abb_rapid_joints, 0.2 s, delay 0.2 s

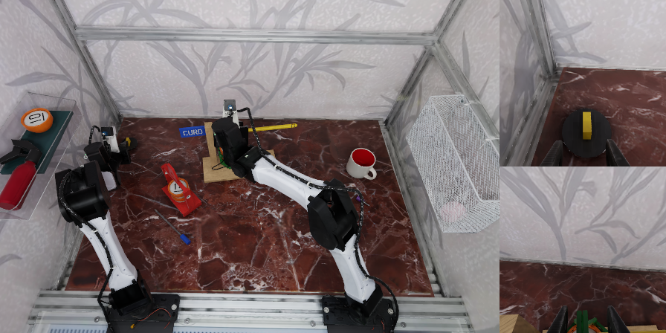R joints 47 126 109 -4 36 15, 501 78 247, 95 14 -29, 13 -99 -4, 34. L joints 25 129 69 40 18 7, 548 496 68, 94 8 -33, 8 -100 -1, 36. Camera -146 6 945, 57 0 -82, 2 -100 1
T_ROB_R: MoveAbsJ [46.7,126.5,108.7,-4.1,35.9,15.3], vmax, fine, tool0;
T_ROB_R: g_MoveTo 34.2;
T_ROB_L: MoveAbsJ [24.7,129.0,68.6,40.4,18.2,7.1], vmax, fine, tool0;
T_ROB_L: g_MoveTo 36.1;

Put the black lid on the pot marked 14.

T_ROB_R: MoveAbsJ [46.8,126.2,108.2,-7.7,34.8,15.4], vmax, fine, tool0;
T_ROB_R: g_MoveTo 35.7;
T_ROB_L: MoveAbsJ [22.8,139.3,79.0,39.7,16.5,6.2], vmax, fine, tool0;
T_ROB_L: g_MoveTo 35.7;
